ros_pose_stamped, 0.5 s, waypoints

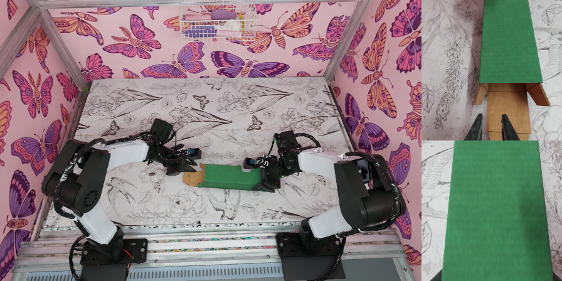R 222 -161 30, 8 59 -81, 99 -11 2, 67. L 264 56 58, -1 -72 -70, -99 11 -11, 20. Camera -156 9 877, 54 -2 -84, -4 -100 0
right_pose: {position: {x: 0.2216, y: -0.1608, z: 0.0300}, orientation: {x: -0.707, y: -0.635, z: -0.237, w: 0.202}}
right_gripper: {position: 0.0670}
left_pose: {position: {x: 0.2644, y: 0.0561, z: 0.0584}, orientation: {x: 0.599, y: -0.700, z: 0.293, w: 0.254}}
left_gripper: {position: 0.0202}

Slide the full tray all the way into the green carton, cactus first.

right_pose: {position: {x: 0.2215, y: -0.1608, z: 0.0300}, orientation: {x: -0.706, y: -0.636, z: -0.237, w: 0.202}}
right_gripper: {position: 0.0626}
left_pose: {position: {x: 0.2454, y: 0.0732, z: 0.0455}, orientation: {x: 0.624, y: -0.693, z: 0.247, w: 0.262}}
left_gripper: {position: 0.0196}
